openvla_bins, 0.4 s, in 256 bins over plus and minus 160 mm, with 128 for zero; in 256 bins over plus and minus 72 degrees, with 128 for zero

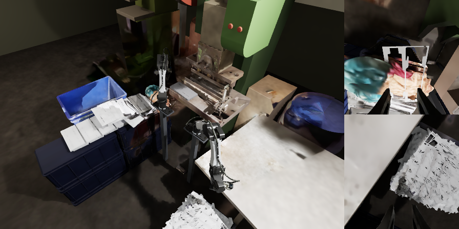R 301 514 1292, 18 73 66, -28 68 -68, 25. L -67 -368 1978, 5 69 73, 85 36 -40, 39. Camera 1170, 0 -70 -71

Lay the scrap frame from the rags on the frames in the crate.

141 41 111 123 119 117 70 119 152 169 126 126 129 103
